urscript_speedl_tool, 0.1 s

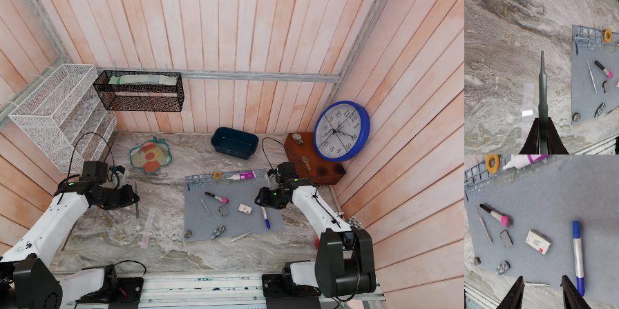R 150 750 385, -41 88 25, 91 42 4, 41. L -330 717 369, 35 85 39, 90 -42 10, 8. Camera 853, 3 77 64, 100 -4 0

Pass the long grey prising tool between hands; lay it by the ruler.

speedl(in_tool([-0.021, 0.036, 0.095, -0.87, -0.70, -0.45]), a=5) # right
rq_move(141) # right
speedl(in_tool([-0.072, -0.133, 0.156, 0.99, -0.95, 0.47]), a=5) # left
rq_move(255) # left
